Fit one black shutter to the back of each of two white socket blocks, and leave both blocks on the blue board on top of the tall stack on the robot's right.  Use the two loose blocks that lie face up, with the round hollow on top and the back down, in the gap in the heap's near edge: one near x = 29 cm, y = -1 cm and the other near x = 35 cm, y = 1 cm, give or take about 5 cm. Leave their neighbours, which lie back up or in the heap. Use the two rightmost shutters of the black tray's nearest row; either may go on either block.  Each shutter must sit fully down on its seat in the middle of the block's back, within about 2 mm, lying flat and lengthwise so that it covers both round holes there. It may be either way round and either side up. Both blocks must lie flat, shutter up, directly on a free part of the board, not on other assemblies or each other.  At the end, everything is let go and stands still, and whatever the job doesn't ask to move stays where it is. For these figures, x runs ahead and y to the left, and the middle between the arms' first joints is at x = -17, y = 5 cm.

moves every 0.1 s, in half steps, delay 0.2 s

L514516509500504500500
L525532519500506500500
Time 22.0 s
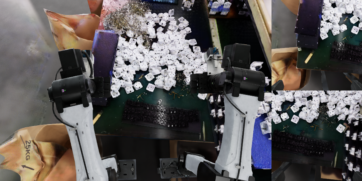C565 R564649328498589545600501504095 L462646324498588548600502501094

L541550528500510500487
L544552534504510500487
L544546536508508500493
L542542540510508501490
L542542542512508501490
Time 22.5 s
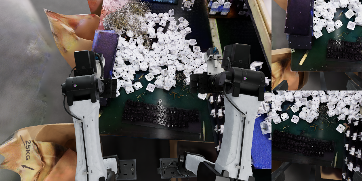C565 R564649328498589545600501504095 L469656327503590544600501492082

L544544544510508501495
L530528536510504501500
L532530540510504501491
L536542542508506500491
L546560544504510500494
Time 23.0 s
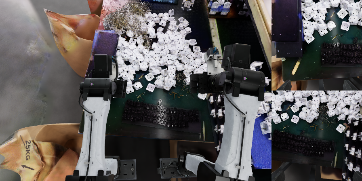C565 R564649328498589545600501504095 L478666333507589546599500485071

L532546538502506500500
L532540540504506500490
L538542542506506500491
L548556542506510500495
L536546534504506500500
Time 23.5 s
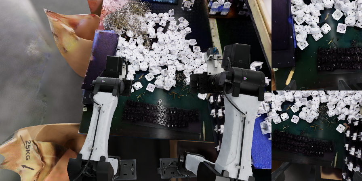C565 R564649328498589545600501504095 L486677339510589545598500478057

L534544538504506500490
L538542542506506500490
L548556544506510500495
L534548532504508500500
L534546534504508500490
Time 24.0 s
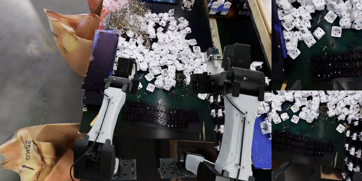C565 R564649328498589545600501504095 L495687345514588545596500471046

L540544540506508498490
L552556545504512498495
L540548532502510500500
L538546534504508498490
L540546540506510498490
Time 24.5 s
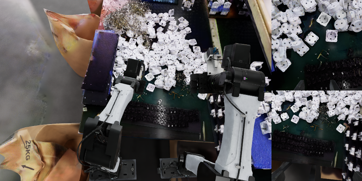C565 R564649328498589545600501504095 L503699351517589543594500465037

L548558546504512498495
L538548536502510500500
L538542540504508498495
L540536548510510497495
L543542552510510497500
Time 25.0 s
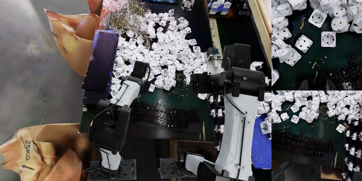C565 R564649328498589545600501504095 L509712356518590540592500461026

L538552544506508496500
L534548540506508496500
L528536537508506496500
L526526533508506496500
L525516529508506496500
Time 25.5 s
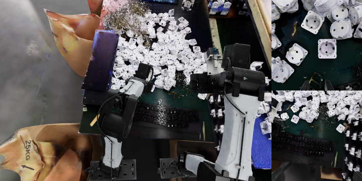C565 R564649328498589545600501504095 L513724362519589541591500458023

L521512525506506498500
L519512523506506498500
L517514519504504498500
L515514517
L515514515
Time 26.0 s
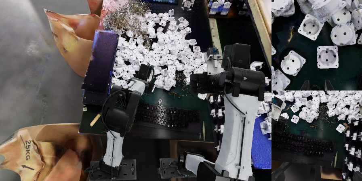C565 R564649328498589545600501504095 L515728365520588542590500457023

L515512517
L513510515
L513506513
L511502511
L511498511
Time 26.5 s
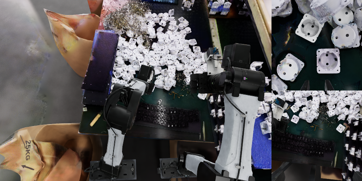C565 R564649328498589545600501504095 L516731366520588543590500457023

L510500508
L510500508
L508500504
L506502502
hold
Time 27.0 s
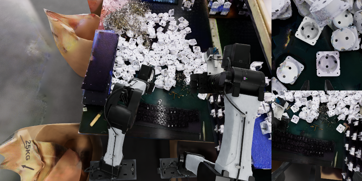C565 R564649328498589545600501504095 L517731367521588543590500457023

hold
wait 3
L504514506
L507530510500496500500
L507530510
L506530508
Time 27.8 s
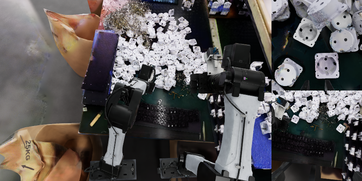C565 R564649328498589545600501504095 L518732368521588543590500456023

L503522514502494500500
L503514516502492498500
L501514516502492500500
L501514512502492500500
L499514512502494500500
